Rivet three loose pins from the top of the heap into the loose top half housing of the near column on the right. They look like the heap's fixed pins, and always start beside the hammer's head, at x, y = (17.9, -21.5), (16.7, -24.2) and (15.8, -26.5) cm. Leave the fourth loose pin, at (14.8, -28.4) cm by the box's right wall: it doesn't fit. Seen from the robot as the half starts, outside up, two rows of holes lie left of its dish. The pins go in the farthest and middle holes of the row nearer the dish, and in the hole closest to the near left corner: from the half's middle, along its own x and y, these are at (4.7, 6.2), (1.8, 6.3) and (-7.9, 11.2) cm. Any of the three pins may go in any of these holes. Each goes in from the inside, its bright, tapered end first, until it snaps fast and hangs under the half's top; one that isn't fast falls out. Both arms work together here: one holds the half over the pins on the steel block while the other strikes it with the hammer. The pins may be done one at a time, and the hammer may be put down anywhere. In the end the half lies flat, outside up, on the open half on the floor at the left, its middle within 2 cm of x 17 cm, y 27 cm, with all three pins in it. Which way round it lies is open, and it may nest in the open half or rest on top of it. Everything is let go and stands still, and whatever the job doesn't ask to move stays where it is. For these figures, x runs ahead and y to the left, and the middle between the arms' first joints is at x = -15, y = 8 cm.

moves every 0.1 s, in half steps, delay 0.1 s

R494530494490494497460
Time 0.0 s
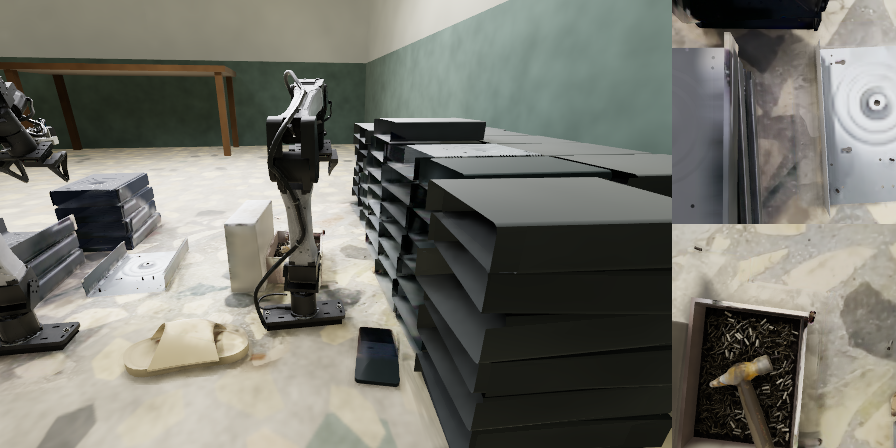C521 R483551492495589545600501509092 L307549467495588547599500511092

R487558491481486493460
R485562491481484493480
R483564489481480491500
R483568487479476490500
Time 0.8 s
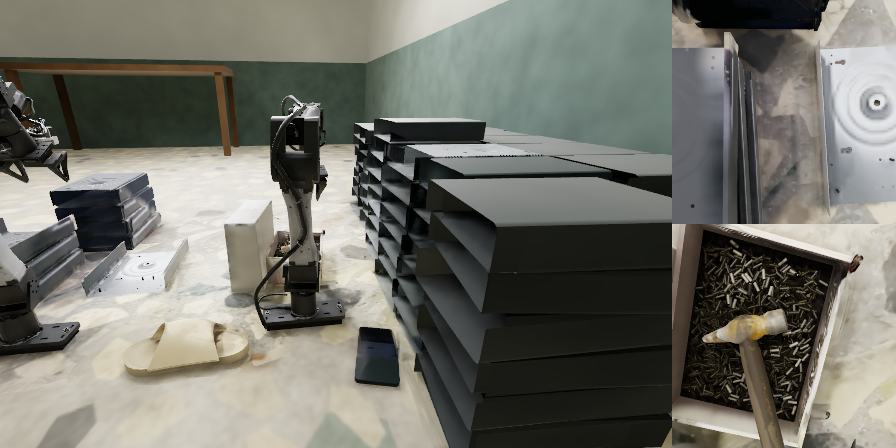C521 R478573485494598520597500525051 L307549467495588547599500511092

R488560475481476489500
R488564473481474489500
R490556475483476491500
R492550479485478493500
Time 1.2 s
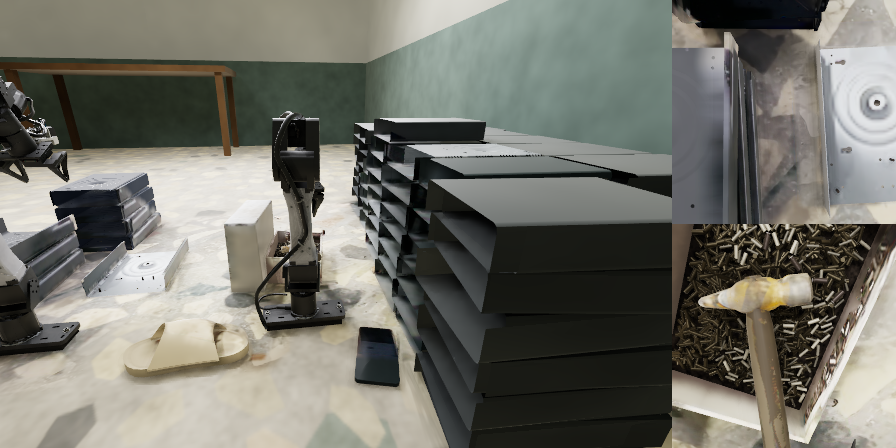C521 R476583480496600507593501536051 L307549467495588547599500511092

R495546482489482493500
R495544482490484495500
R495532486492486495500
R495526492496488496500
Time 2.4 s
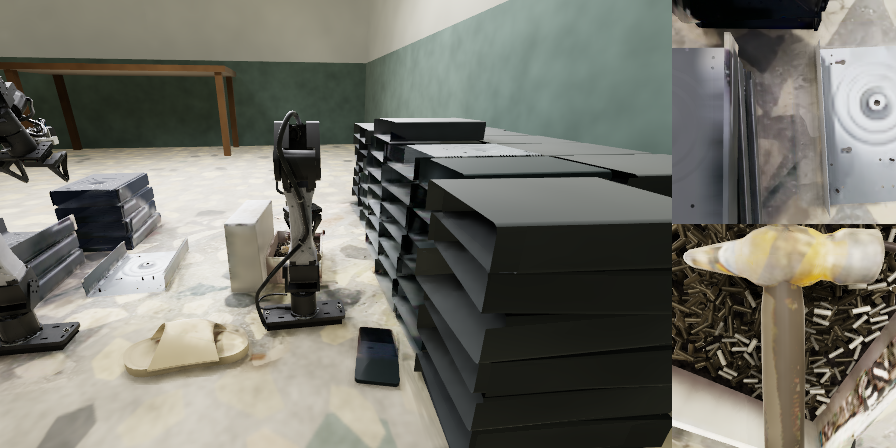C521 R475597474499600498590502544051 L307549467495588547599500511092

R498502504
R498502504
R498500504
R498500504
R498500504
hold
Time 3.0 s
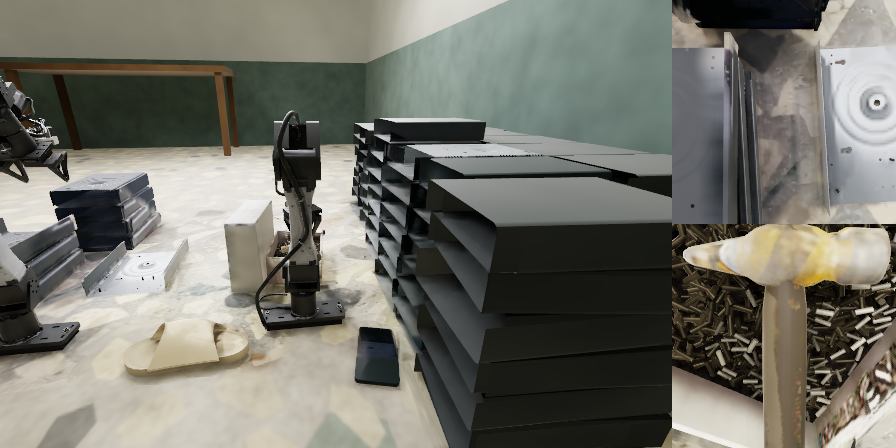C521 R475597475500600497589501546051 L307549467495588547599500511092

hold
hold
hold
R500516498
R502532496500498500500
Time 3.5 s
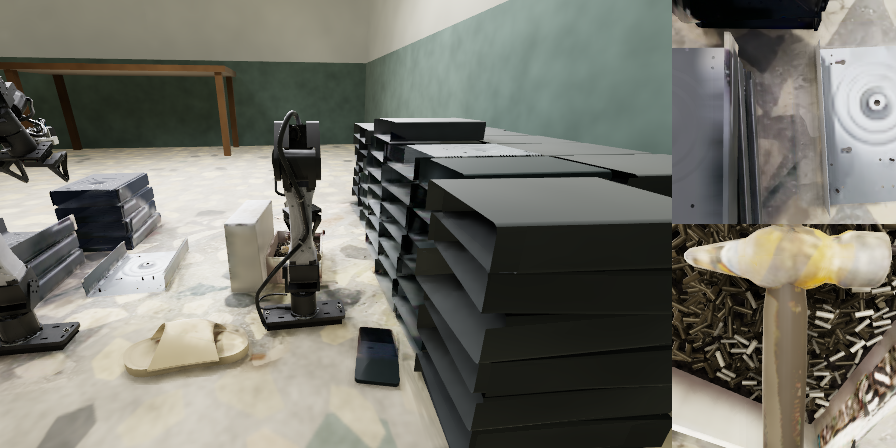C521 R475598476500600499588501547051 L307549467495588547599500511092

R503546488
R503546488498496500500
R503532490
R503528490
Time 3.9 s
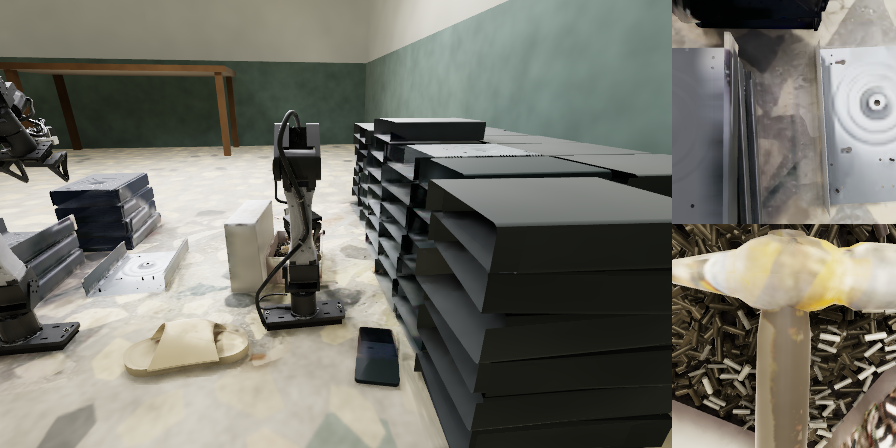C521 R475605475500600499587501549051 L307549467495588547599500511092

R501524492
R503524492
R501522492
R502520494
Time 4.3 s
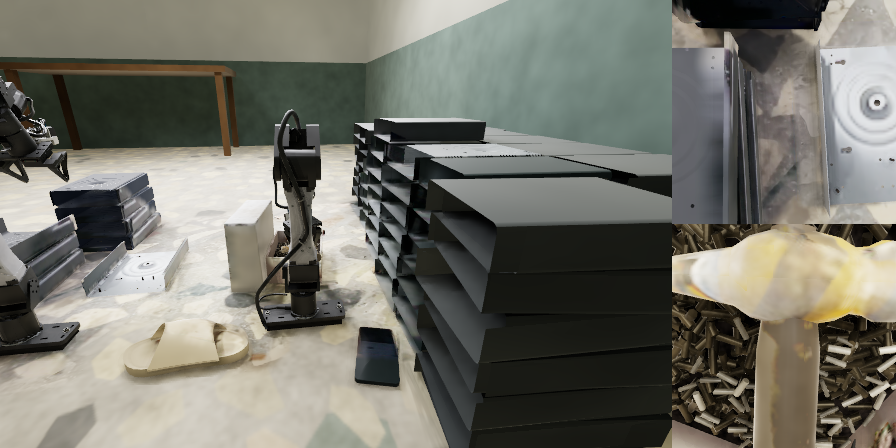C521 R475608475500600500587500549051 L307549467495588547599500511092

R501520492
R501520492
R503518492
R502512494
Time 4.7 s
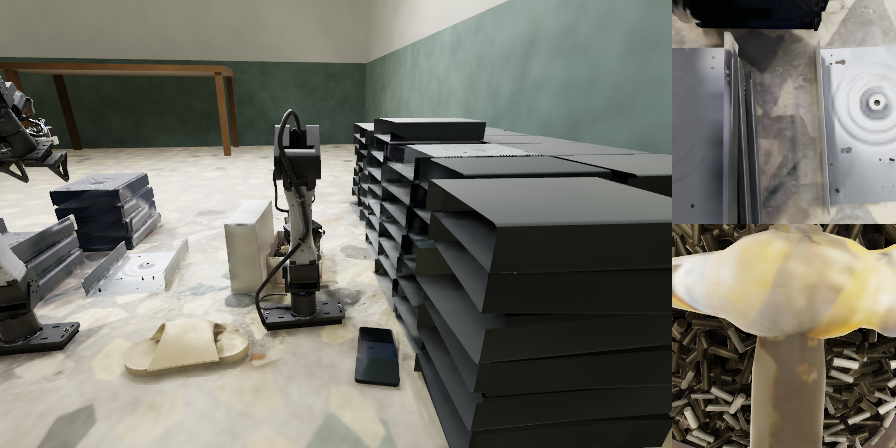C521 R475611475500600499587500549051 L307549467495588547599500511092

R502508494
R502504494
R502504494
R502504494
R502504494
R502502496
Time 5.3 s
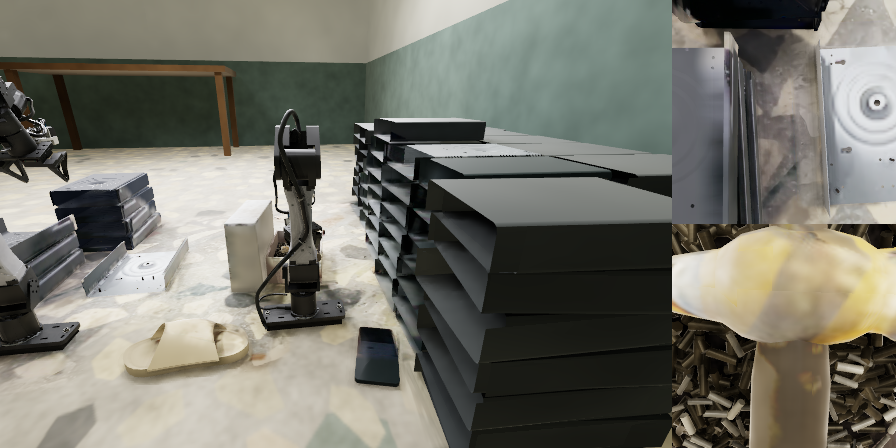C521 R475612474500600499587501549051 L307549467495588547599500511092

R502502496
hold
R502500498498502500460
R502498500500502500460
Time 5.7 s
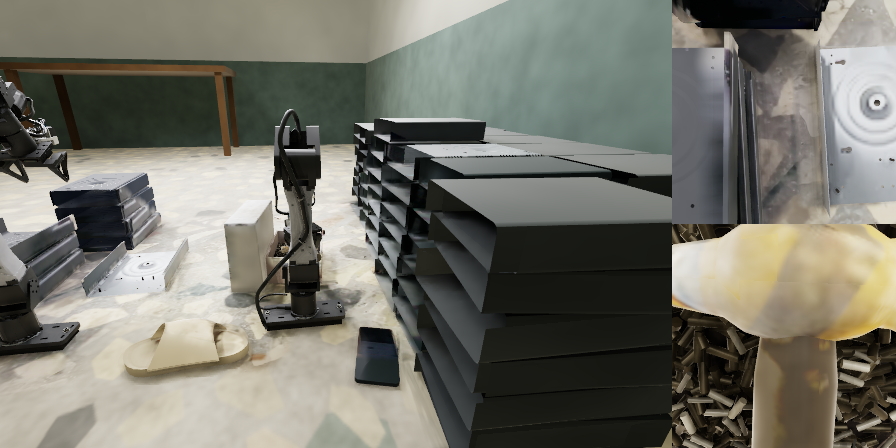C521 R475612474500600498587501549030 L307549467495588547599500511092

R500498502500502500471
R500498500500500500478
R500498500500500500478
R500498500500500500478
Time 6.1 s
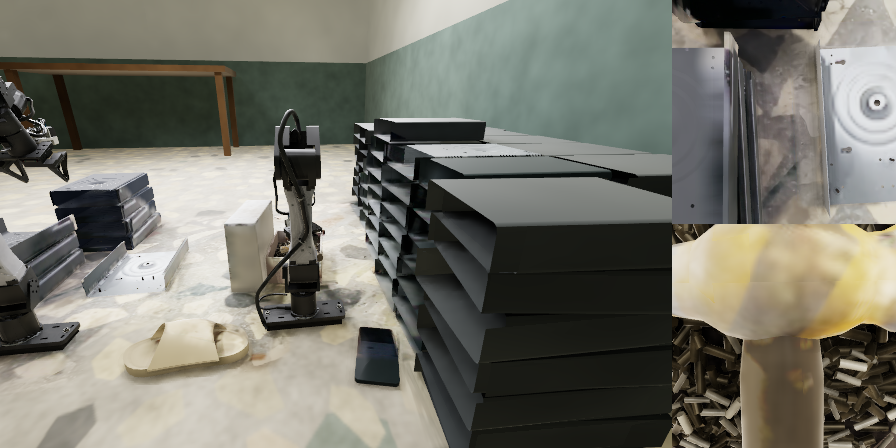C521 R476612474501600498587500549023 L307549467495588547599500511092

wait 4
R500482502500496500490
R500464502500490500490
R500456504502478500490
R501454518510466501490
R502458524514450503490
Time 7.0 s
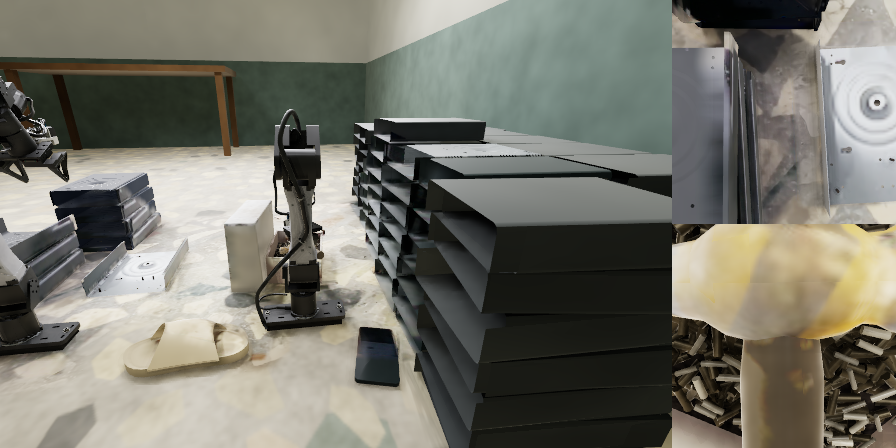C521 R476610471501600492583503555023 L307549467495588547599500511092

R501464520514436503490
R503468516514428503490
R505470516514424503490
R505478514512430503490
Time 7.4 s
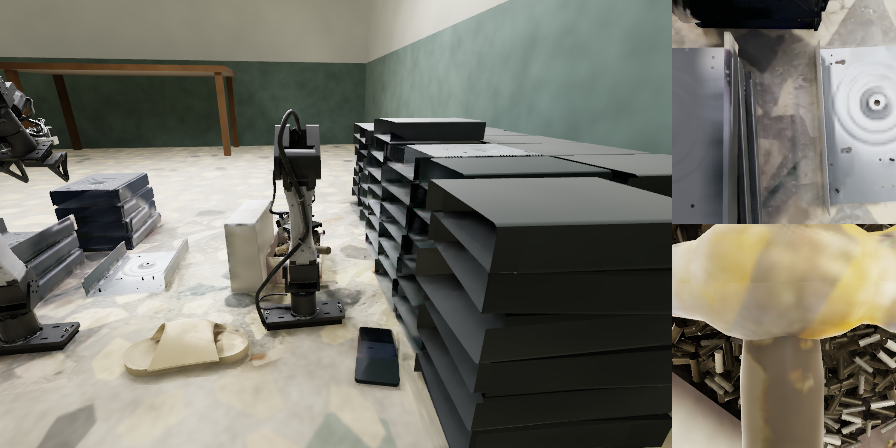C521 R476608471501600493562505578023 L307549467495588547599500511092

R505484514512438503490
R505494512512454501490
R505504510510468501490
R502516506508480501490
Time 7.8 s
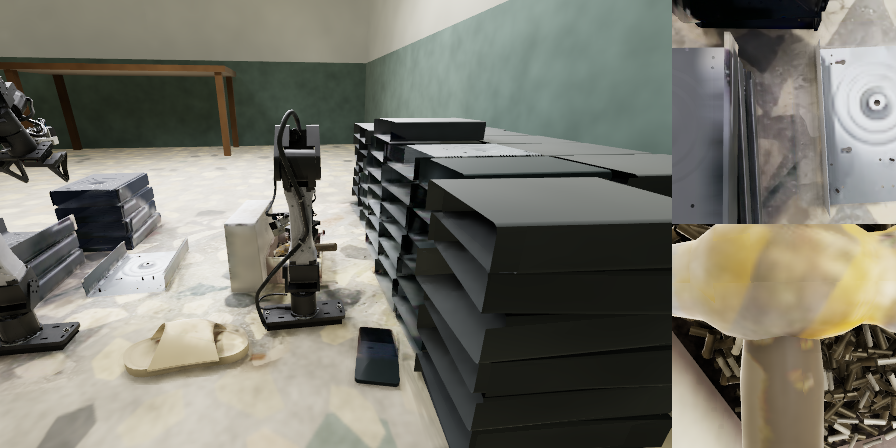C521 R476609471501600495541504591023 L307549467495588547599500511092

R502520502506488502490
R502512502506494502490
R502502502
hold
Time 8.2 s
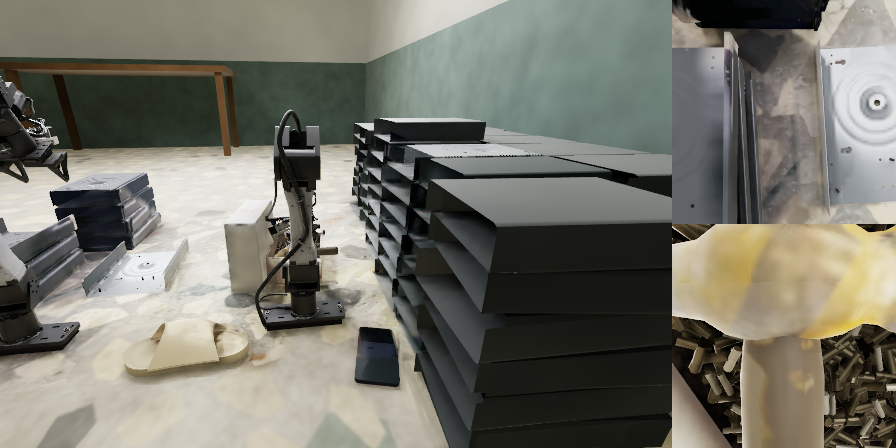C521 R477612472501600497537503593023 L307549467495588547599500511092

hold
hold
R502496500502498500514
R502492500502498500514
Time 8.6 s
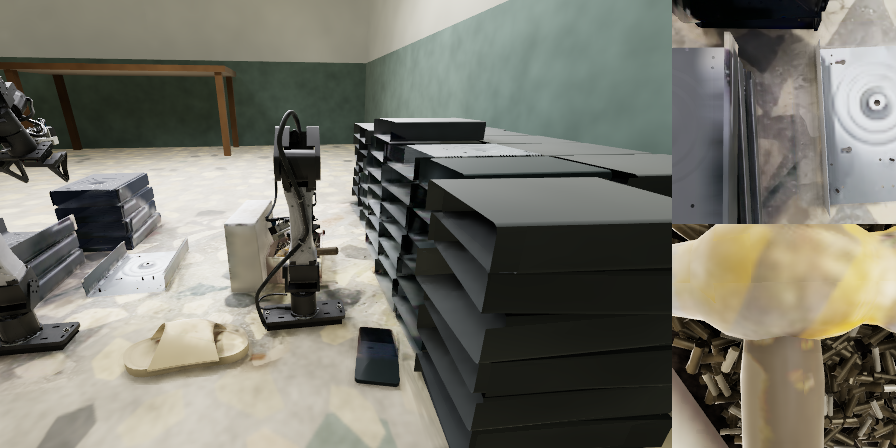C521 R477612472501600497537502593030 L307549467495588547599500511092

R500474502502500500512
R500460502
R501444508
R499432518508500501500
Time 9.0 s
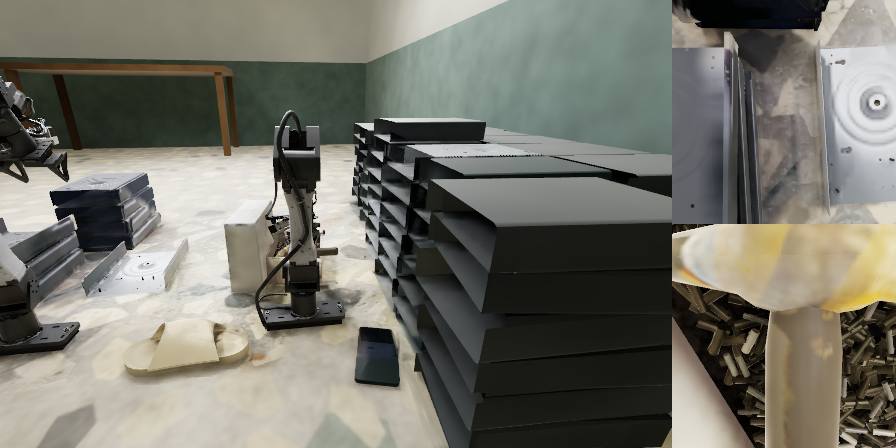C521 R477608470501600495537504593036 L307549467495588547599500511092

R500438522508510501500
R498446524508518501500
R498462526506544502500
R498472530506566502500
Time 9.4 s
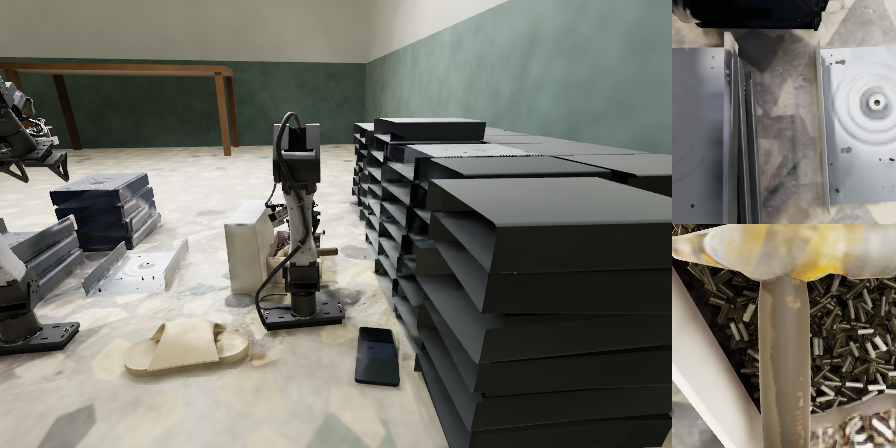C521 R477599472501600499546501589036 L307549467495588547599500511092

R499482534506596502500
R497488538504616504500
R497494542504630506500
R499494546504638506500
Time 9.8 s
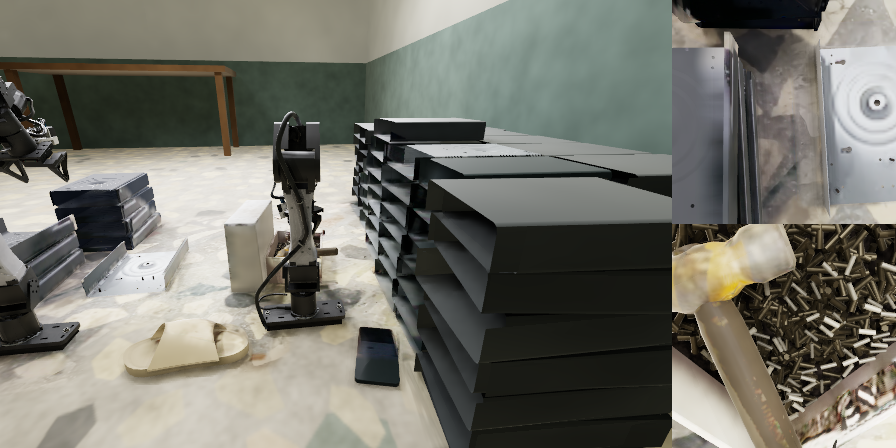C521 R477598476500600501584499553036 L307549467495588547599500511092

R500496552510640503500
R498498556514642499500
R500500558520642495500
R503504562525640488500
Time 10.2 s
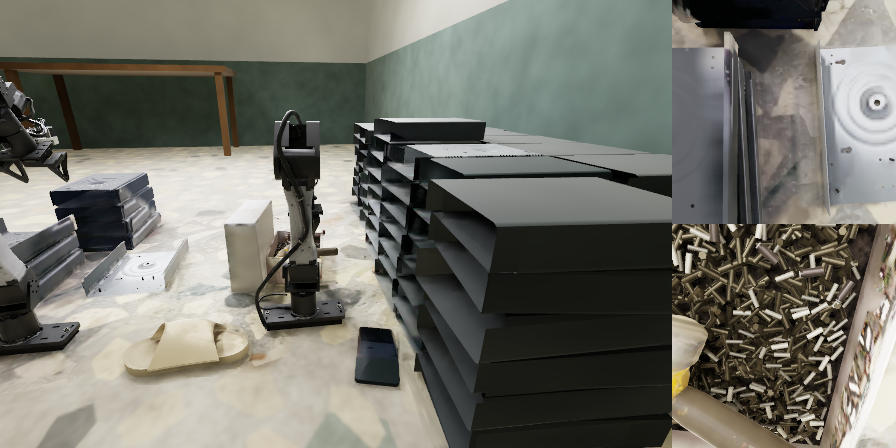C521 R477599483502600506600498497036 L307549467495588547599500511092

R505506564529640482500
R507506564528640478500
R511508561530634478500
R513508561532628476500
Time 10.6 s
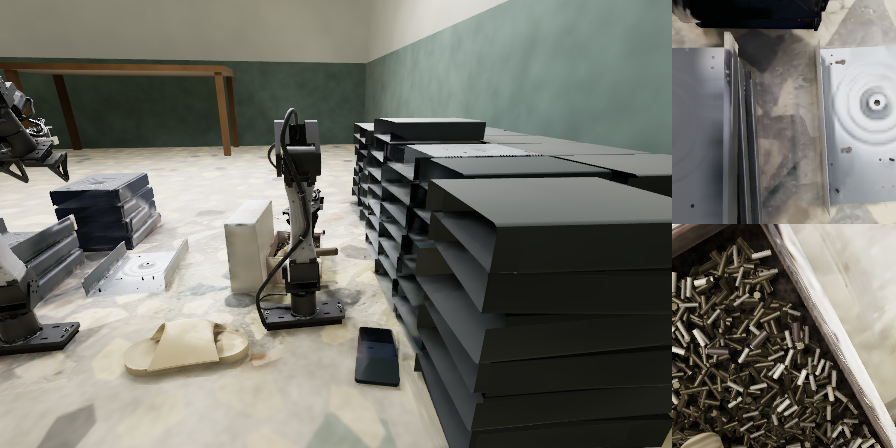C521 R477601490518598511577492437036 L307549467495588547599500511092

R512512549530612478500
R511516541530598478500
R508508527523566482500
R506498524517540487500
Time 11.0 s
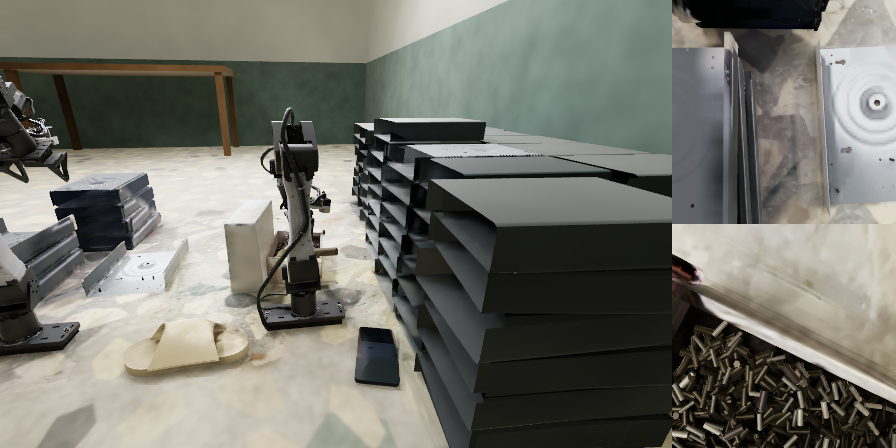C521 R478605495533594508536495407036 L307549467495588547599500511092

R504492522513520491500
R501494518510510493500
R499496516506506494500
R497496516506504494500
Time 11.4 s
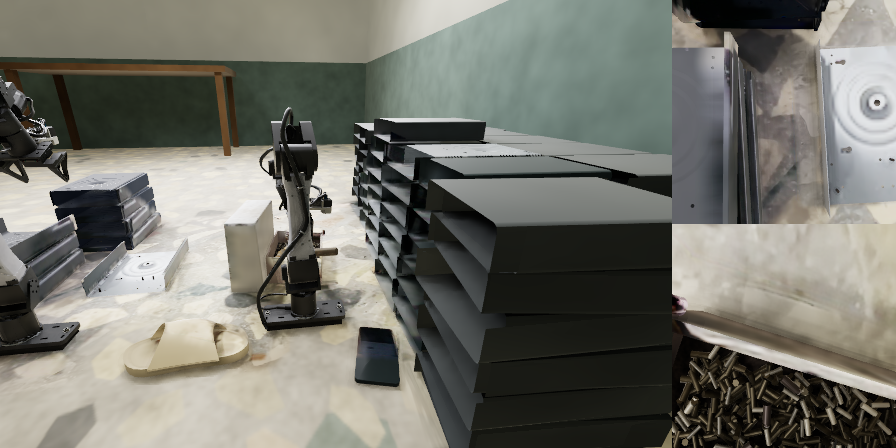C521 R479604496535593508531497405036 L307549467495588547599500511092

R497496514504502494500
R499498508
R500498504
hold
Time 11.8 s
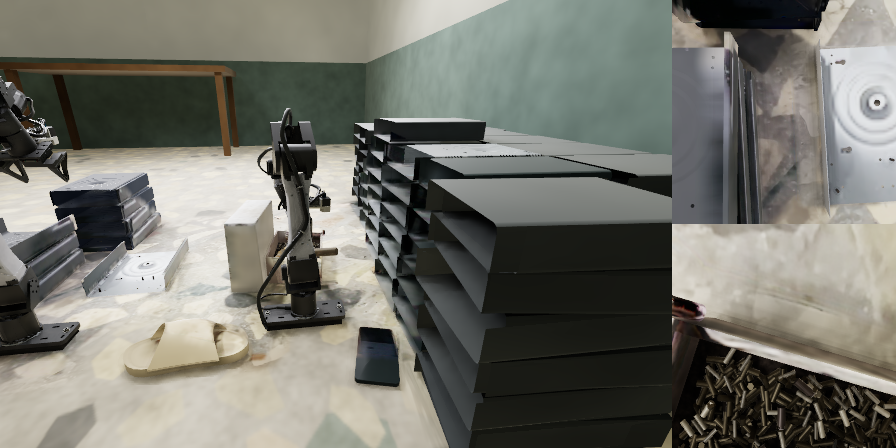C521 R478604497537592510529498404036 L307549467495588547599500511092

hold
hold
hold
hold
R500514498500500502481
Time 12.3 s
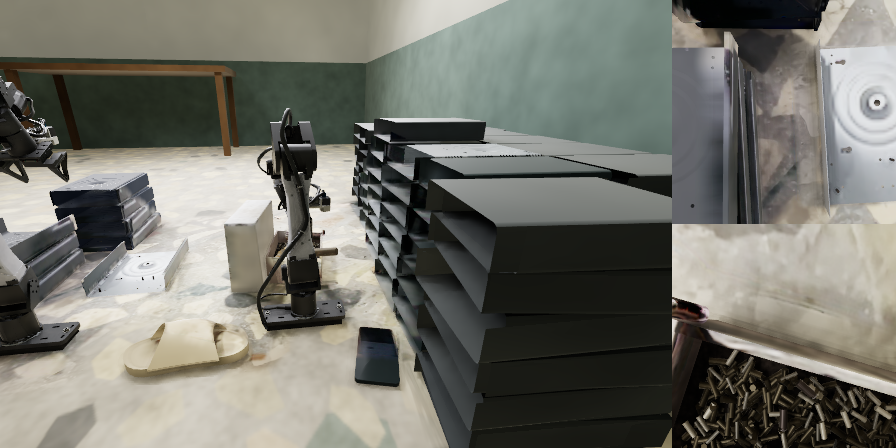C521 R478604498538592510529498404036 L307549467495588547599500511092

R500528498500500502481
R500538494498500500490
R503544482492500499500
R504536478492500499500
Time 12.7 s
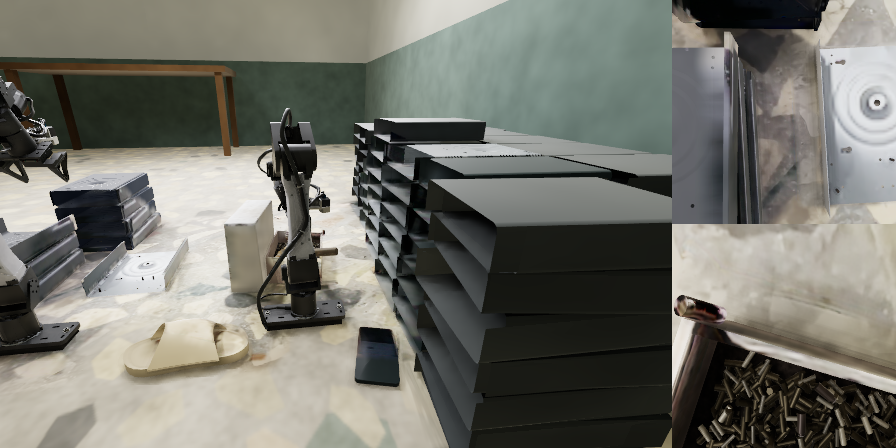C521 R478607499537592512529501404017 L307549467495588547599500511092

R504532480494500500500
R503530482
R503528482494500500500
R505530482494500500500
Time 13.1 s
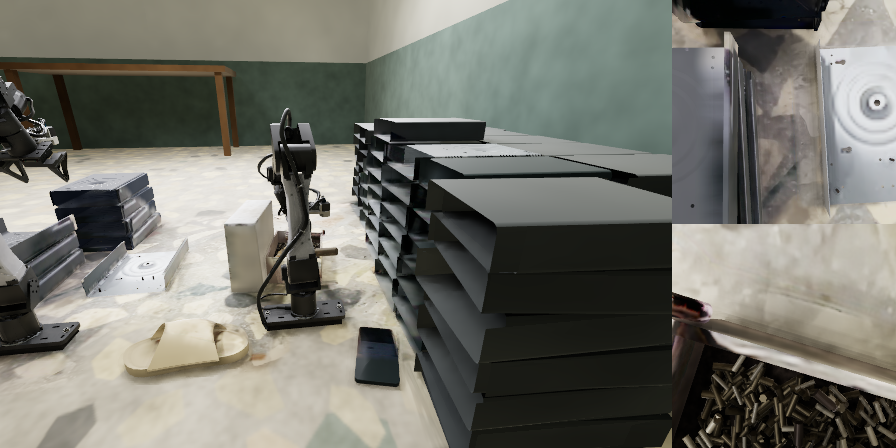C521 R478609499537592512530501404017 L307549467495588547599500511092

R503532482494500500500
R505532482492500499500
R505530482492500499500
R505524482494500500500
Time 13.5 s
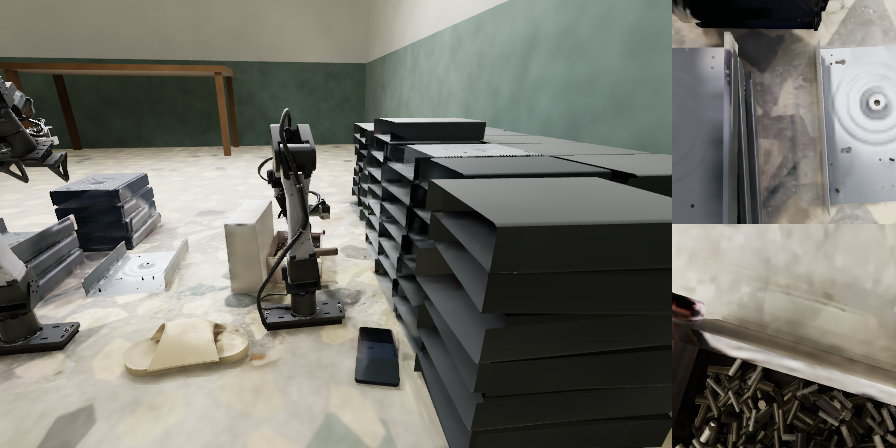C521 R478611499537592512529501404017 L307549467495588547599500511092

R504520480494500500500
R504516480494500500500
R503514482
R503514482
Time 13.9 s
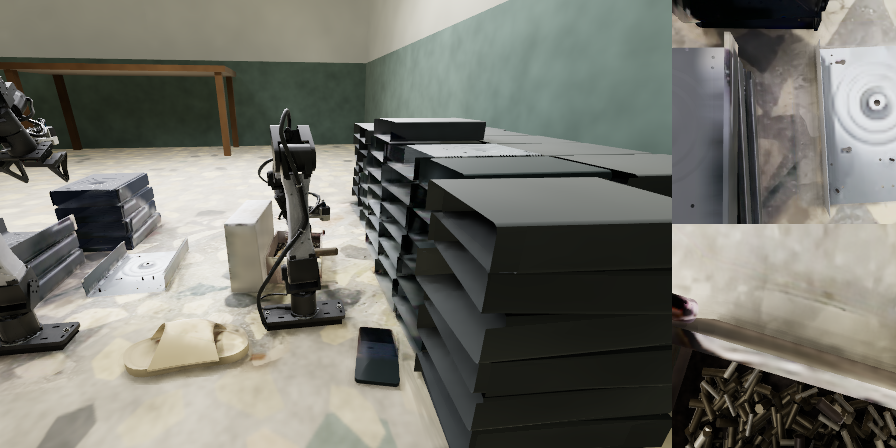C521 R478612499537592512529500404017 L307549467495588547599500511092

R503514482
R503510488
R502504494
R500504494
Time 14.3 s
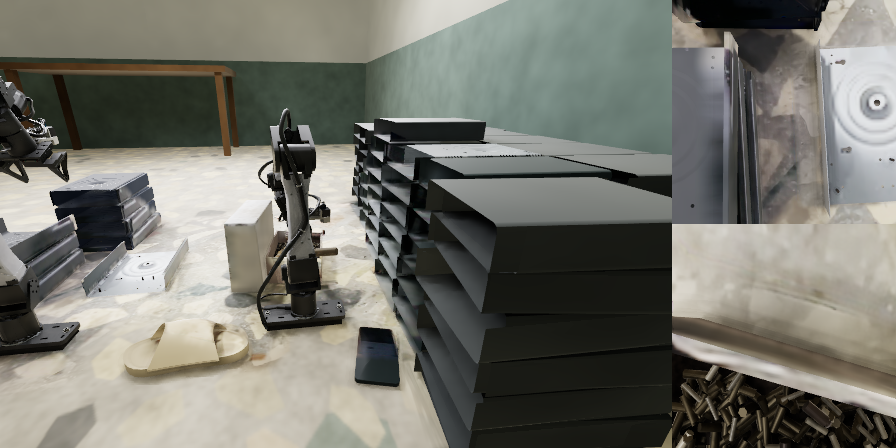C521 R478613498537592510529499404017 L307549467495588547599500511092

R500504494
R502504494498500500489
R502504494498500500489
R501504492
R501504492
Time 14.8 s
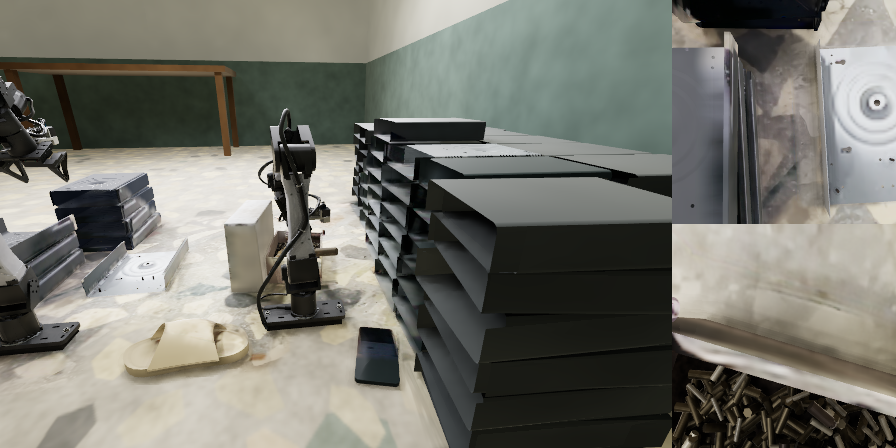C521 R478613498537592511529500404004 L307549467495588547599500511092

R501504492
R501504492
R502502494
R500504494
R500504494
R500502494
R498482494497502508500
R496462494497504516500
R484440501498506532500
R473416520507510546500
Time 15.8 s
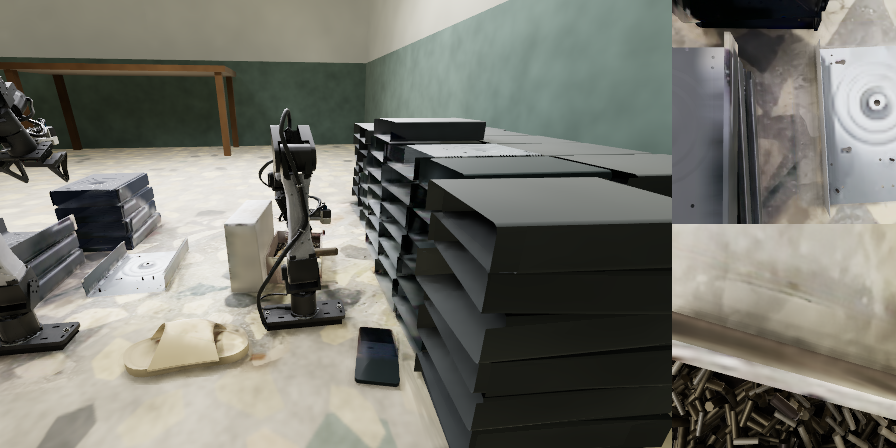C521 R478612492533594502527492404004 L307549467495588547599500511092

R460398533515514561500
R450392532515518573500
R444392528512518581500
R438390527512518585500
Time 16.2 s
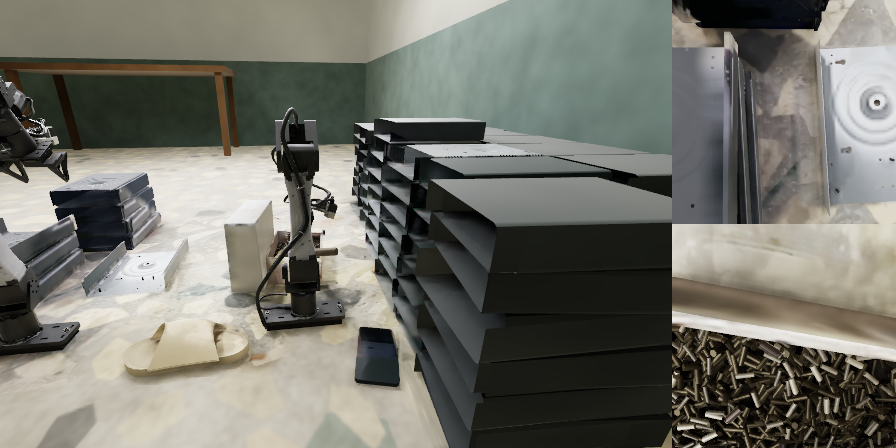C521 R475600492503600498516497401004 L307549467495588547599500511092

R436388525515518587500
R436384525515518587500
R436378523517518589500
R436374525517518589500
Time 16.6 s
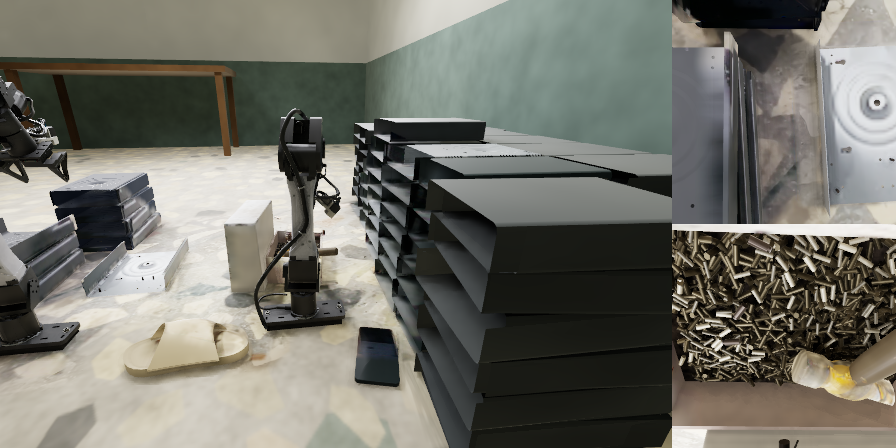C521 R468588492463593498502498400004 L307549467495588547599500511092

R434376523517518587500
R432376525517516587500
R419386522514510581500
R409394523516504577500
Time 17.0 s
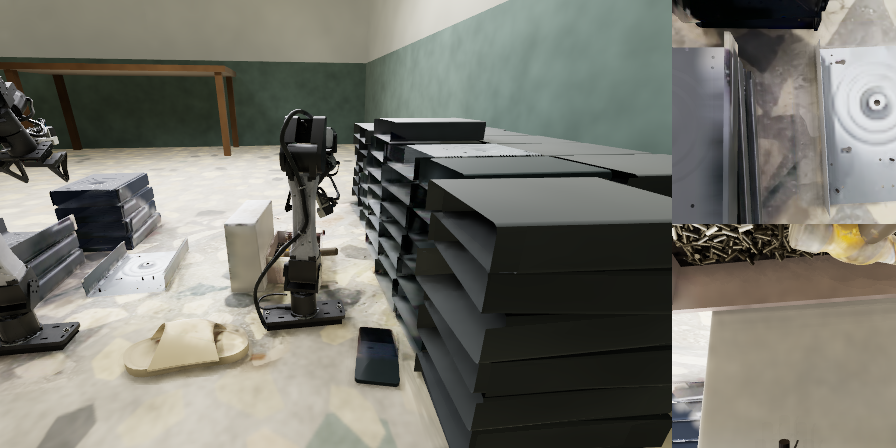C521 R457574493426568503492496400004 L307549467495588547599500511092

R395414520513496567500
R383436513508488558500
R388458504503488546500
R402472501499490536500
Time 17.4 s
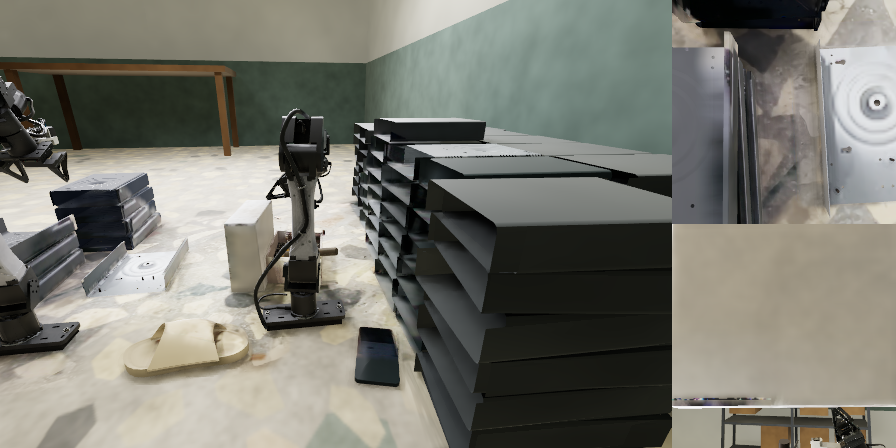C521 R443569495413549501498500400004 L307549467495588547599500511092

R430482499494496525500
R448484496493500519500
R470488496497502512500
R482488495499502510500
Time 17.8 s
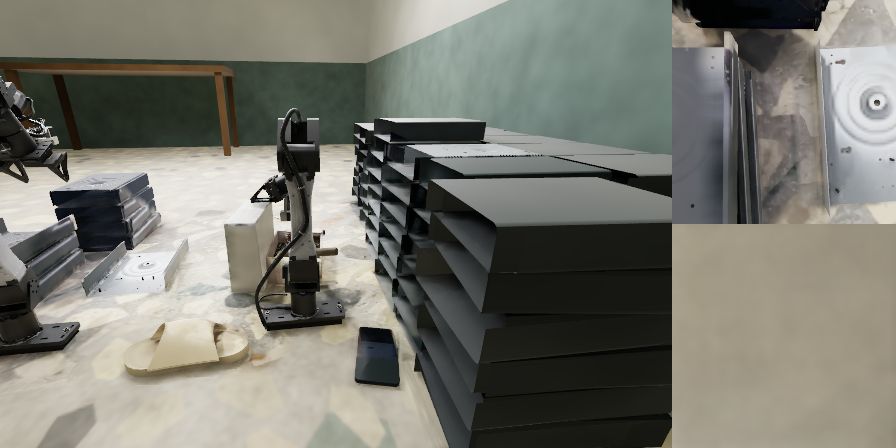C521 R434573495410543499500497400004 L307549467495588547599500511092

R490480497503500508500
R492478499502500506500
R492478499
R492480499504498504500
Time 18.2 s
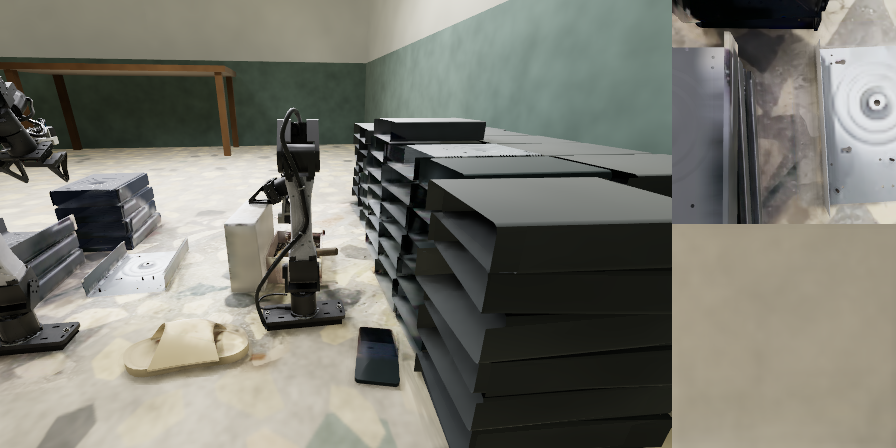C521 R433573494409541499499495400004 L307549467495588547599500511092

R492480499506498504500
R492478501506498504500
R494480500506498504500
R496480502506500504500
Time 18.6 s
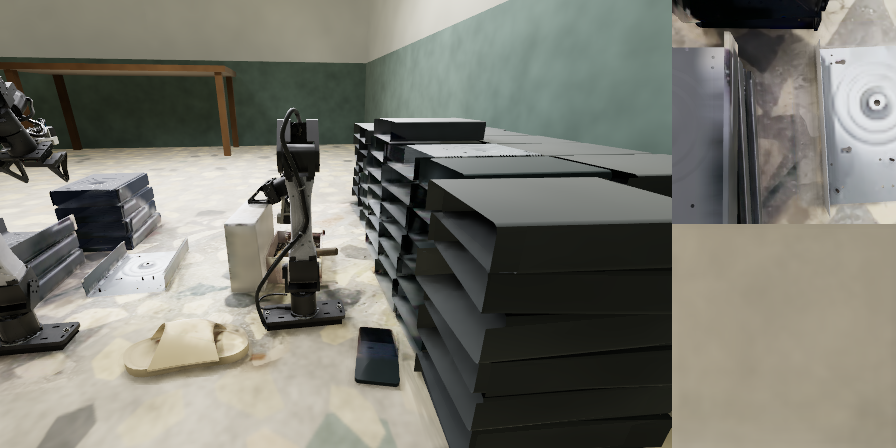C521 R433572494409541498500495400004 L307549467495588547599500511092

R498482502506500504500
R498484502
R498490504
R498494504
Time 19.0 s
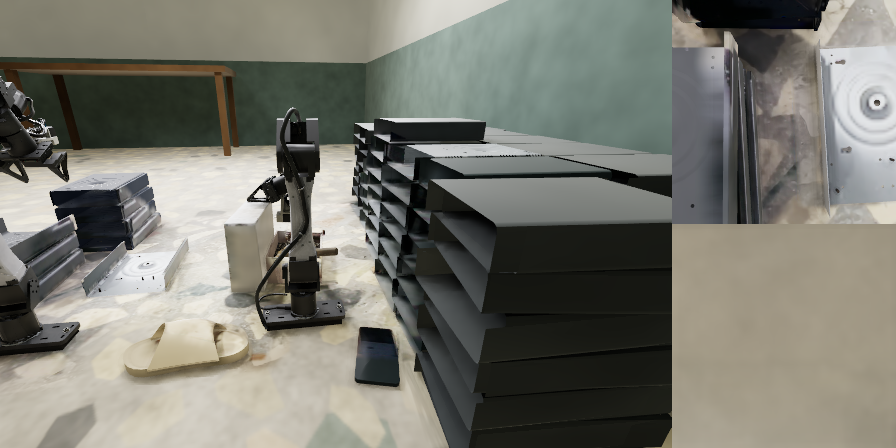C521 R432571494408540499500497400004 L307549467495588547599500511092

R500494504
R500496504
R500498504
hold
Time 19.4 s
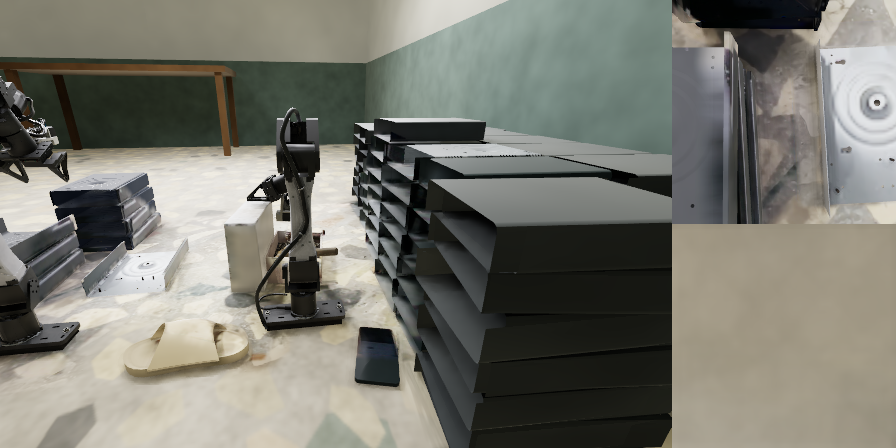C521 R432570494408539499500498400004 L307549467495588547599500511092

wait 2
R500506502
R502510502
R502514500
R502518500
R502520498
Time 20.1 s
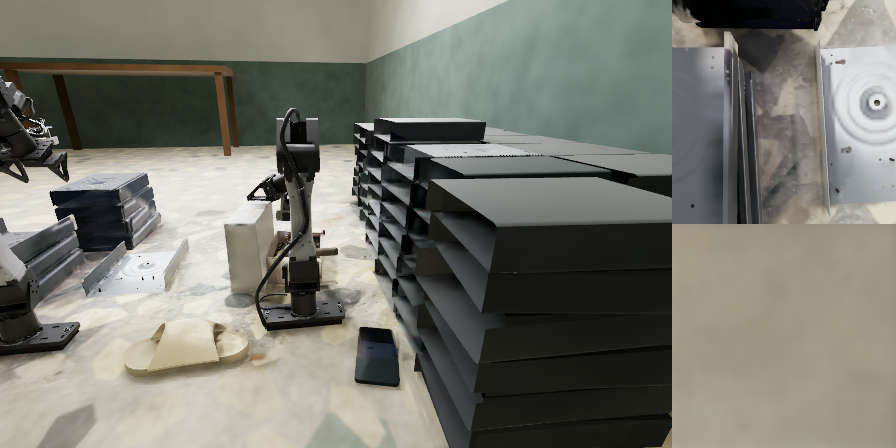C521 R432570495408539500500500400004 L307549467495588547599500511092

R502524496
R502526494494500498500
R503528492492500499500
R503530492492500499500
